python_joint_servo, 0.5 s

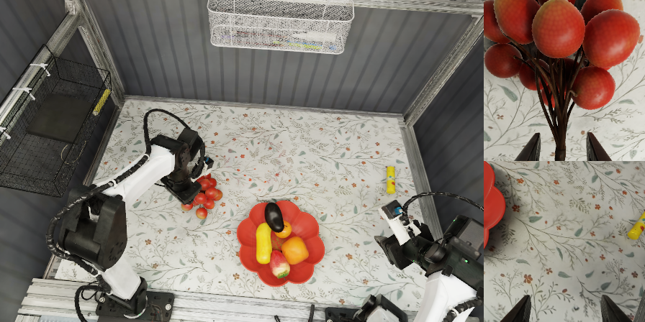R joints -37 46 45 -63 -32 -66, 195 -336 176, 61 20 -77, 53 -82 20, 58. L joints -18 99 73 -65 0 19, 290 211 93, -2 0 -100, -60 -80 1, 35. Camera -80 20 905, 53 3 -84, 8 -100 1
right.servo_j([-0.652, 0.799, 0.778, -1.095, -0.555, -1.149])
right.gripper.move(0.058)
left.servo_j([-0.308, 1.719, 1.282, -1.139, 0.001, 0.328])
left.gripper.move(0.035)

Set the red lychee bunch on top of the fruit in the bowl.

right.gripper.move(0.059)
left.servo_j([-0.308, 1.719, 1.282, -1.139, -0.001, 0.328])
left.gripper.move(0.000)
